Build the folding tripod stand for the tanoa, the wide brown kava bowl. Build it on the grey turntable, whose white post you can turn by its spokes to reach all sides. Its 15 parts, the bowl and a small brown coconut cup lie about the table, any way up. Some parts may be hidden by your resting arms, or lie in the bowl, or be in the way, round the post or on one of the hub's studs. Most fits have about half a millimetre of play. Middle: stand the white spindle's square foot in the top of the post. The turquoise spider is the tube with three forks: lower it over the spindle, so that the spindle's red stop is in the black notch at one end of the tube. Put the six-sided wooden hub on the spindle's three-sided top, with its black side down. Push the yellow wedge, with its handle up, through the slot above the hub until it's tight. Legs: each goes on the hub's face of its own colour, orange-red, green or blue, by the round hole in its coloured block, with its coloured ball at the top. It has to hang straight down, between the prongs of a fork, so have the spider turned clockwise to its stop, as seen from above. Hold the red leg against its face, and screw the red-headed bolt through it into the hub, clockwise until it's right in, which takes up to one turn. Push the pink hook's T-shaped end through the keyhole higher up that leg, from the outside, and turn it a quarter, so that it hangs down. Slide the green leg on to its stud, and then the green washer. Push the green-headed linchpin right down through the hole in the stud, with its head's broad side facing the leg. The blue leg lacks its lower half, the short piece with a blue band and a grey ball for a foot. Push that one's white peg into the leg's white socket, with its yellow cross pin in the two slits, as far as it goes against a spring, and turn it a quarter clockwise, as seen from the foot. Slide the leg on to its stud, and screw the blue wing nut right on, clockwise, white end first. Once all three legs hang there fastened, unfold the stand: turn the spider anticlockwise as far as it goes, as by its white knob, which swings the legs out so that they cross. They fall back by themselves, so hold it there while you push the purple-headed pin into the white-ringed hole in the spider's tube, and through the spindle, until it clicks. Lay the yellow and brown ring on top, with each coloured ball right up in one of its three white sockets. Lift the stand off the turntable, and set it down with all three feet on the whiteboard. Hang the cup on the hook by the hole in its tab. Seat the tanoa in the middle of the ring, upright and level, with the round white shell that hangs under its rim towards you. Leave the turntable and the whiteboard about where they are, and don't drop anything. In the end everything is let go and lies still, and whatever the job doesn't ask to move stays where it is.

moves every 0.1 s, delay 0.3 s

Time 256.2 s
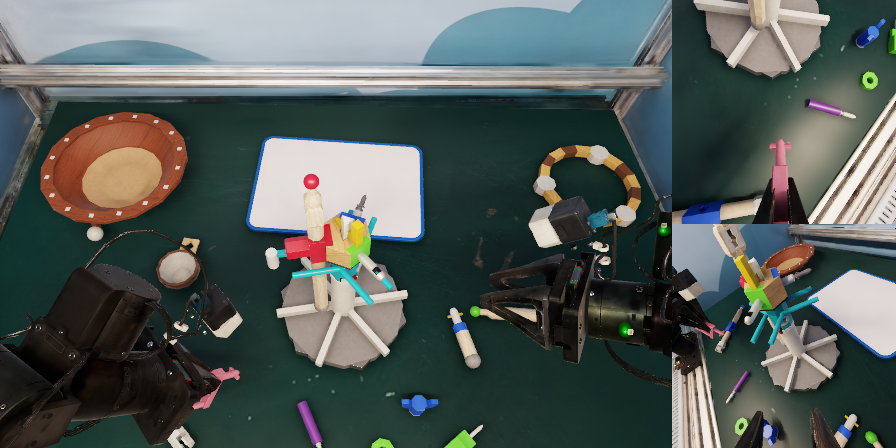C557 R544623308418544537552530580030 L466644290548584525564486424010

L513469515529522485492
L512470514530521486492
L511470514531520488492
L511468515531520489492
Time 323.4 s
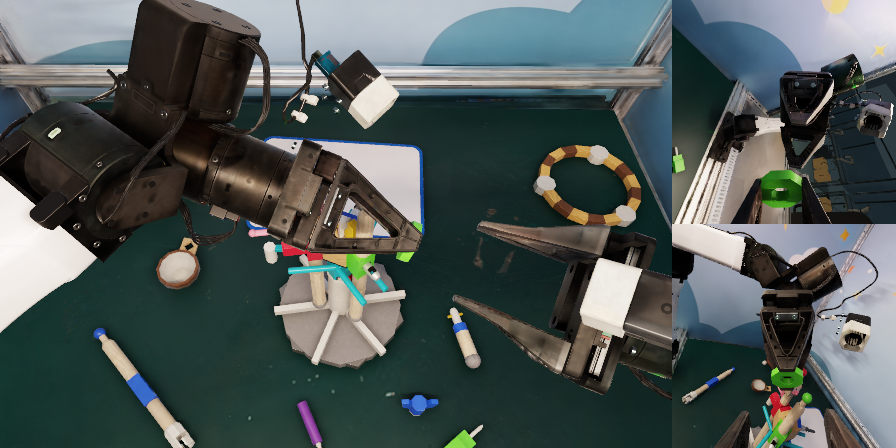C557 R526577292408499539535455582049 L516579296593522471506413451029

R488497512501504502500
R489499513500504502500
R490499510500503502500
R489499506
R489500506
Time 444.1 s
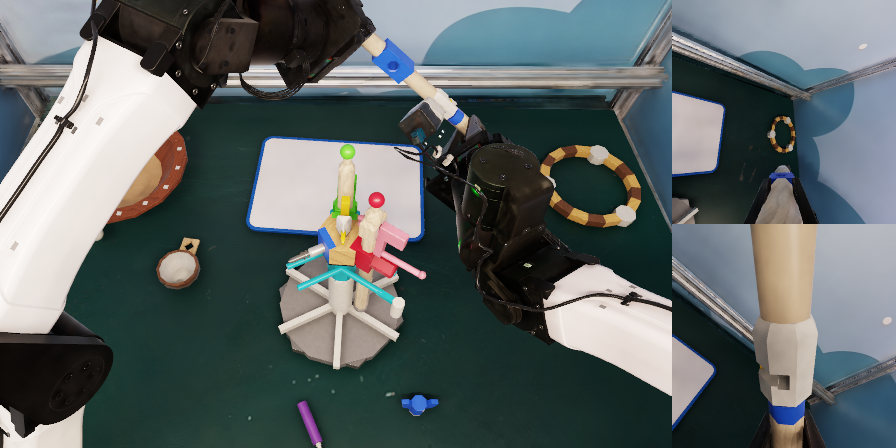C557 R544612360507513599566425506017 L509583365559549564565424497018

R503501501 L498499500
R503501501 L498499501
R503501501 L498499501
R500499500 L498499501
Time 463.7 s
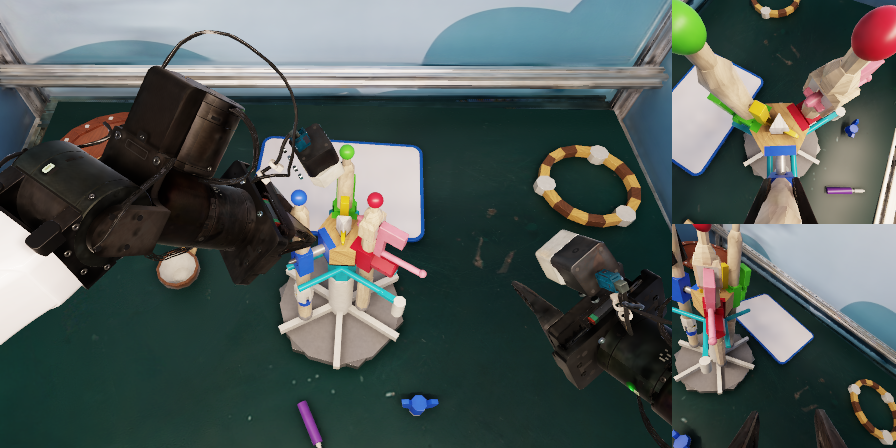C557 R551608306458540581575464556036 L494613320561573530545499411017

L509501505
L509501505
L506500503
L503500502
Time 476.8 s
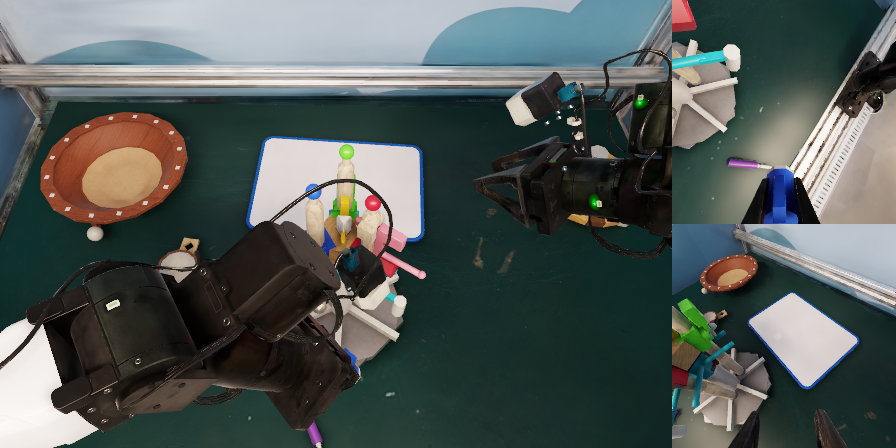C557 R546613341435554554568509573036 L503624286558581512560468427019

L490460524506491468490
L489461526508492468490
L488460526509493467490
L488461527511495468490
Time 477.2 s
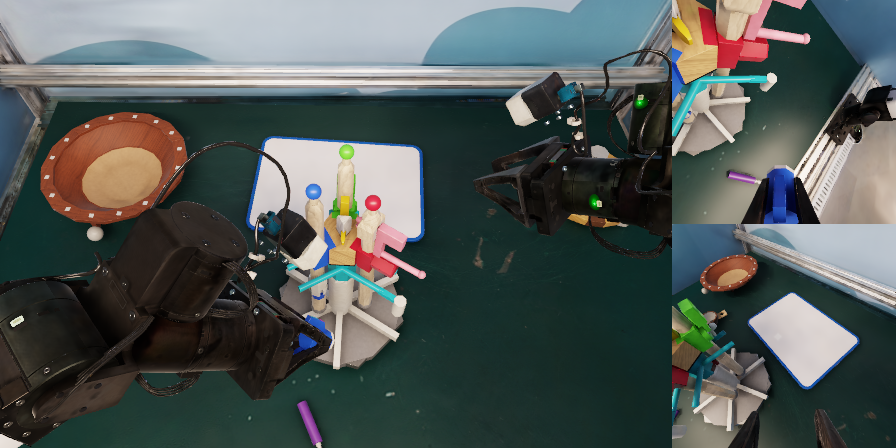C557 R546613341435554554568509573036 L497619293571566522563454437020

L487462526512496468490
L487464524514497471490
L488466522515498473490
L489467519516499476490
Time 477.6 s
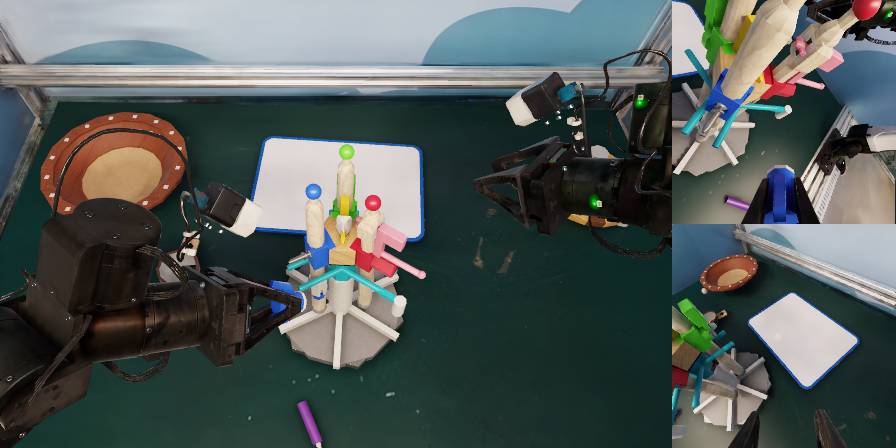C557 R546613341435554554568509573036 L490616302581547533558439445020

L490469517517500478490
L491472514517501480490
L492475513517501482490
L493479512517501484490
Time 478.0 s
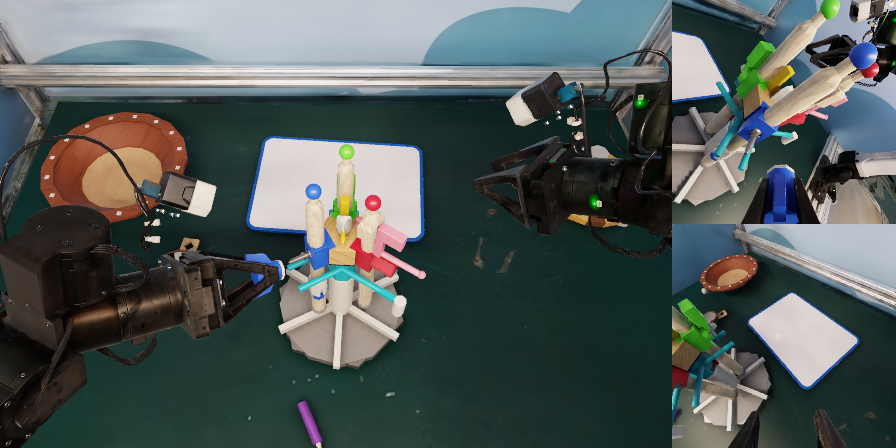C557 R546613341435554554568509573036 L484616310586529542549430448020

L493480510517501485490
L495483507517501486490
L496485505516501488490
L498489502515500490490
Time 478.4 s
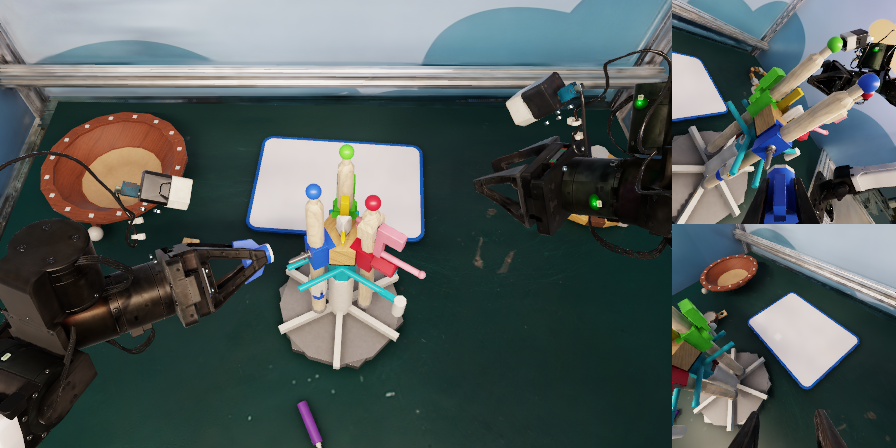C557 R546613341435554554568509573036 L481617315588515545541426446020

L499492500514500491490
L499487498513500493490
L501488496512500495490
L502486495512500495490
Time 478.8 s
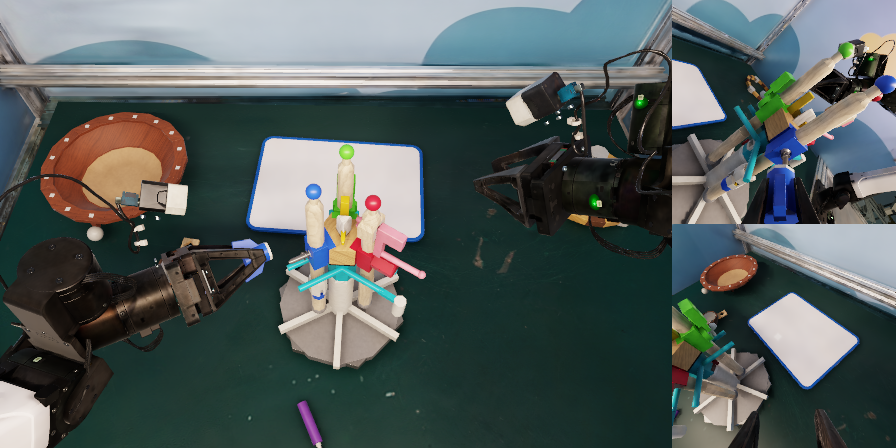C557 R546613341435554554568509573036 L481622318588507546535425444020

L503492495510500496490
L502493496508499497490
L502490497509499497490
L502488496509499497490
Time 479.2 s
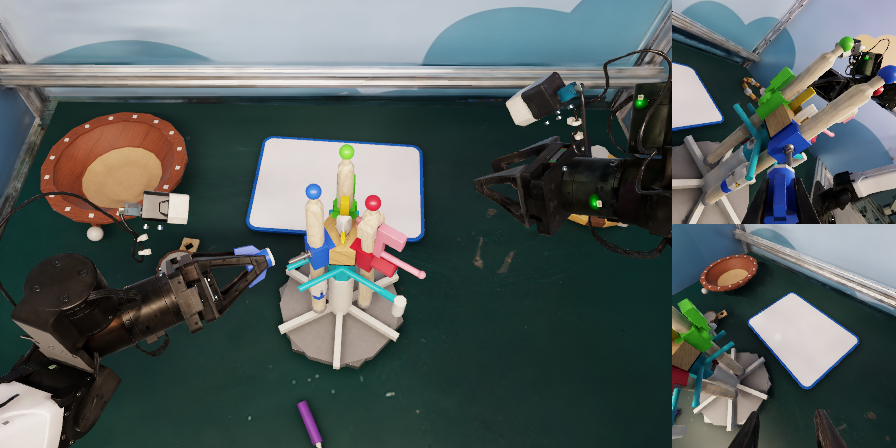C557 R546613341435554554568509573036 L481624317589503546532425442020

L503490496508499498490
L503492496508499498490
L503492496508499498490
L501491498508499498490
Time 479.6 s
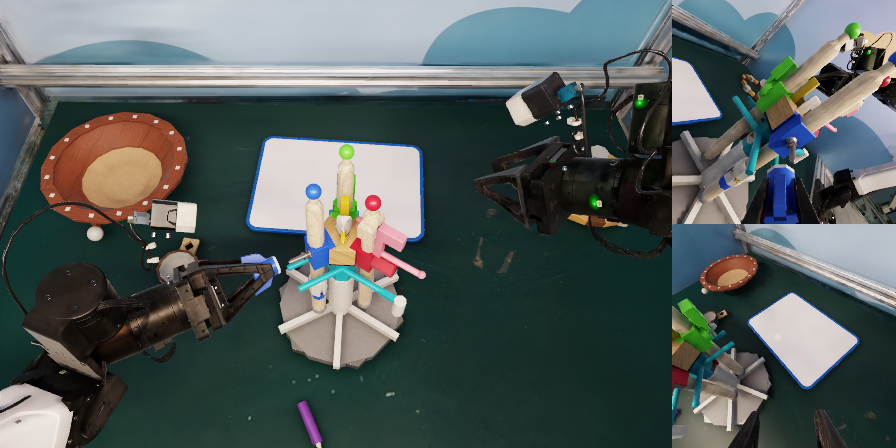C557 R546613341435554554568509573036 L483626316589503545532425442020

L499488499508499498490
L498486500509498497490
L498485500509498497490
L498486499508499497490
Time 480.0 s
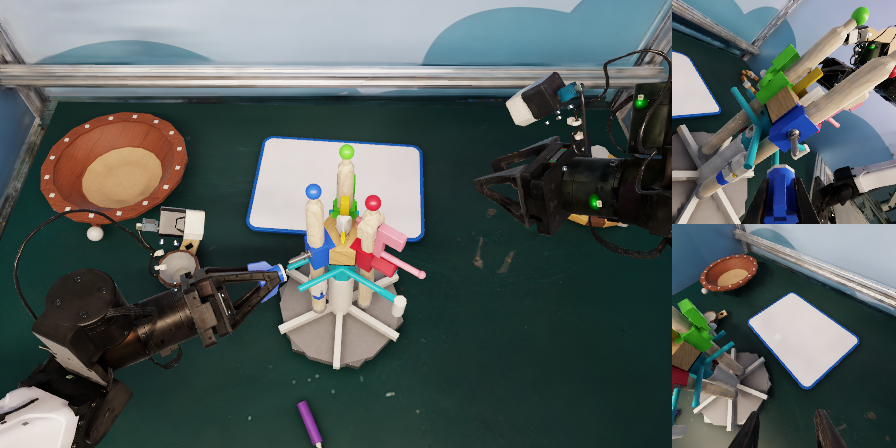C557 R546613341435554554568509573036 L484628315590504544532424443020

L498486499508499498490
L498487499507499498490
L499489499506499498490
L499491499505500499490
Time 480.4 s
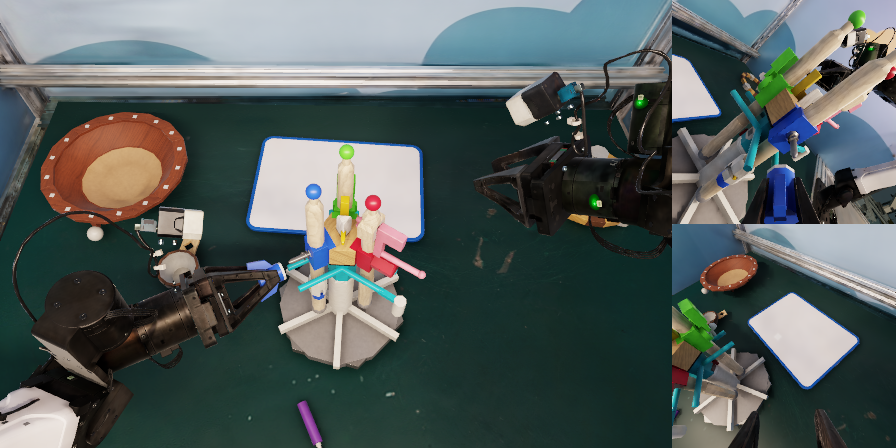C557 R546613341435554554568509573036 L484627315589503545532425442020

L499494499503500499490
L500497499
hold
hold
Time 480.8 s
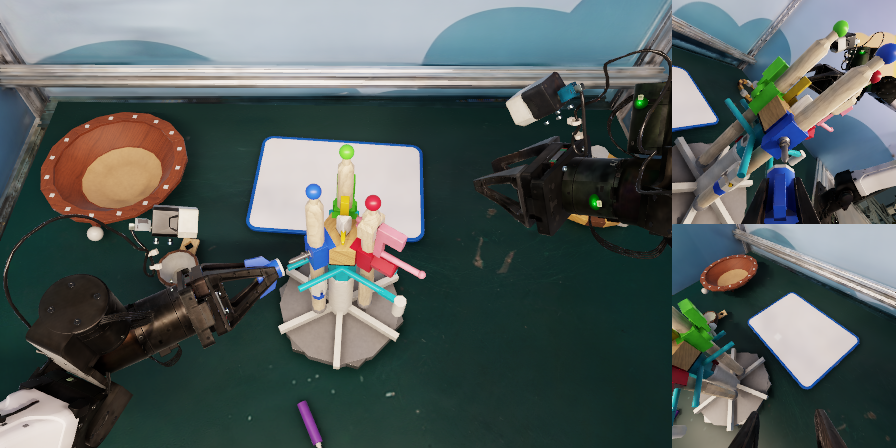C557 R546613341435554554568509573036 L484625315589499546531427439020

L500502500
L500502500
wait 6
L503502501499500501490
L506502502500501502490
L506502502
L504500503
L503499504
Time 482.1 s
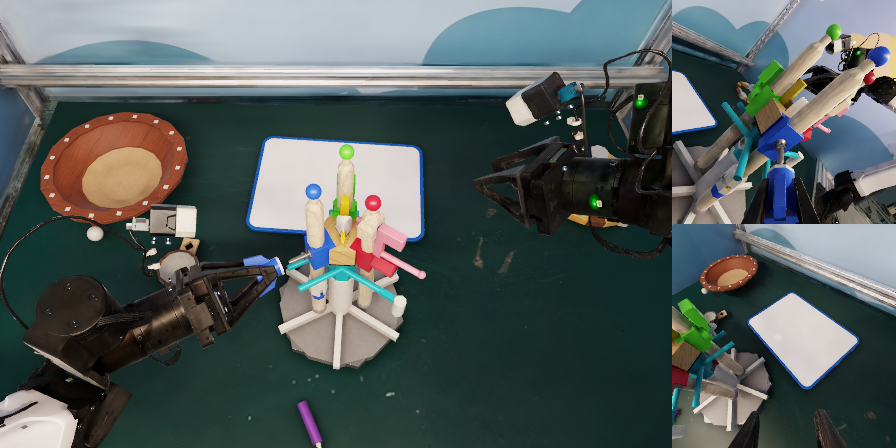C557 R546613341435554554568509573036 L484624315589498546530428438020

L502498505
L502497505
L502497505
L502497504
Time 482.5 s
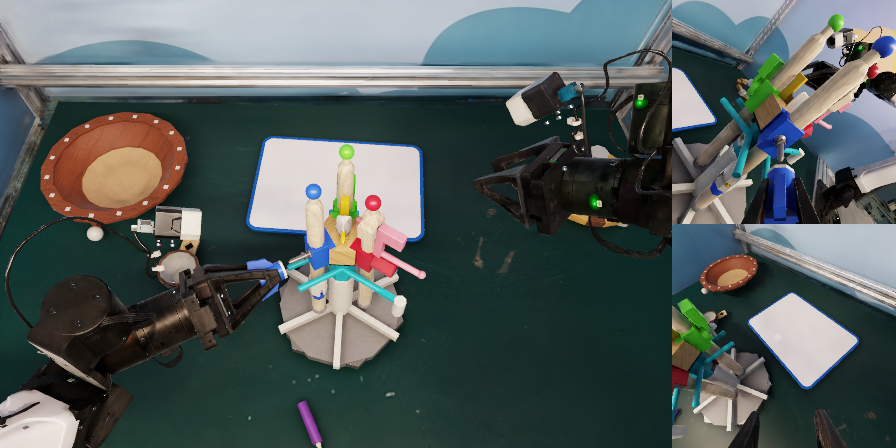C557 R546613341435554554568509573036 L485625314589499545531428437020

L502497503
L501499501
hold
hold
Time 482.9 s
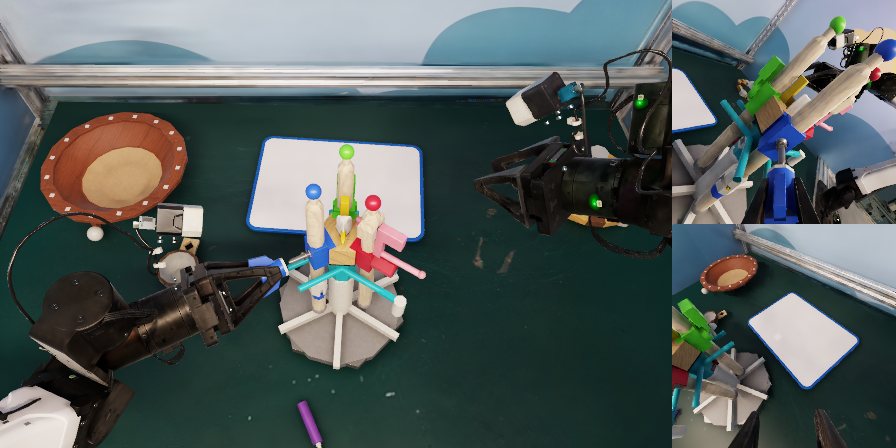C557 R546613341435554554568509573036 L485625315589500545531428437020

hold
L502499502
L504499503
L506499504
L507498503
L504498502
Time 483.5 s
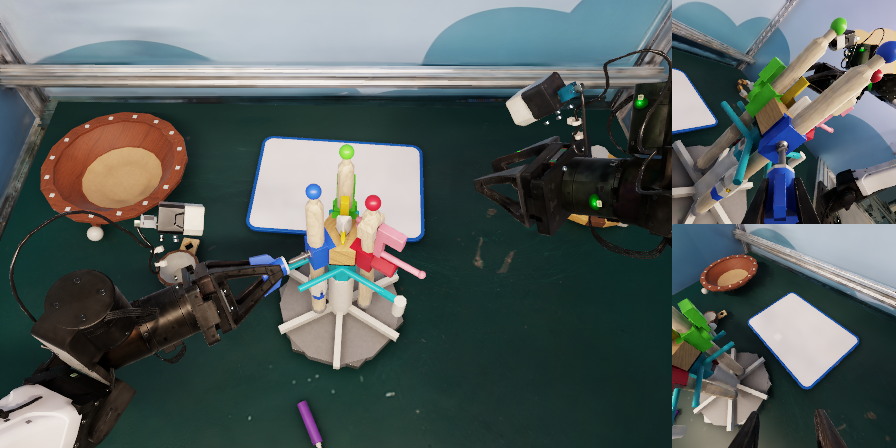C557 R546613341435554554568509573036 L486625316589500545531428438020

L503499501
hold
hold
hold
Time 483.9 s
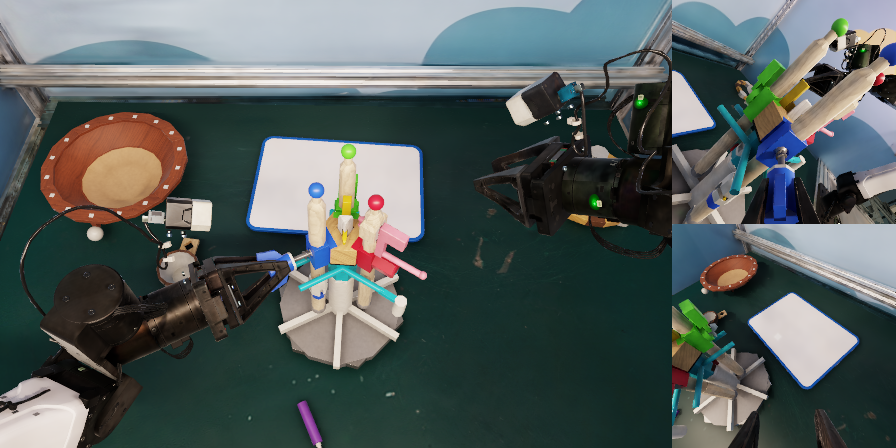C557 R546613341435554554568509573036 L487624317589500545531428437020

hold
hold
hold
L503500501
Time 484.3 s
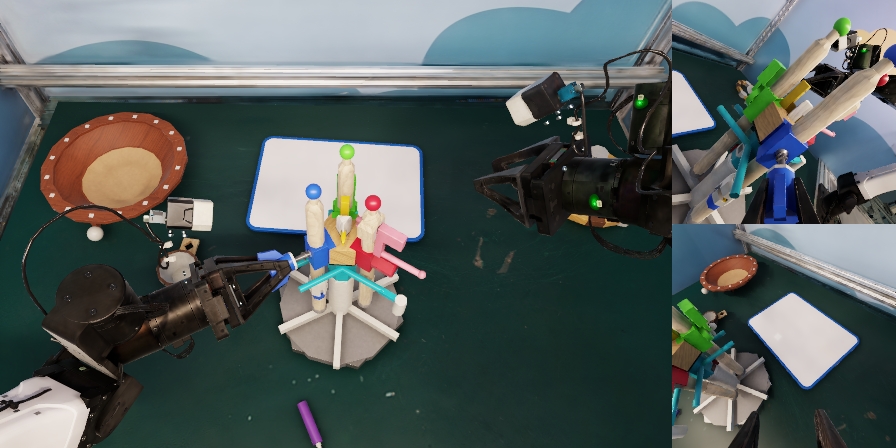C557 R546613341435554554568509573036 L488624317589500545531428438020

L505500503
L506499503
L507501503
L507501503
L506500503
L504500502
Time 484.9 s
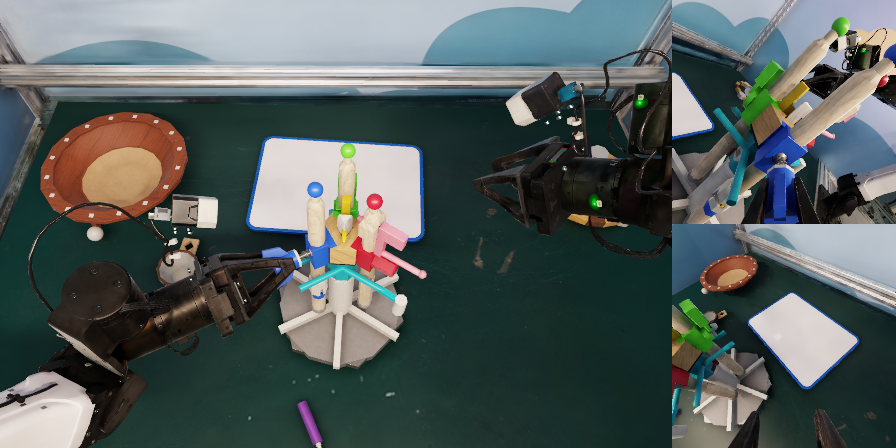C557 R546613341435554554568509573036 L489624317589499545531429437020

hold
hold
hold
hold
